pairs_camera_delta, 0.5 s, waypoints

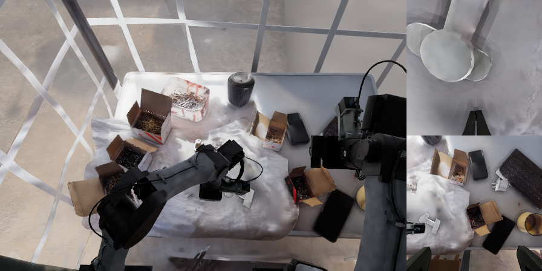R 298 37 654, 4 2 100, 100 3 -4, 92. L 24 179 912, 1 48 88, -9 88 -47, 4. Camera 903, -2 -47 -88

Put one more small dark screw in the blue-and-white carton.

R: rotation rx=+0.1 ry=+0.0 rz=+0.0 | L: position x=-21 y=-29 z=-57 rotation rx=+0.9 ry=+3.3 rz=+10.7 grip=-4
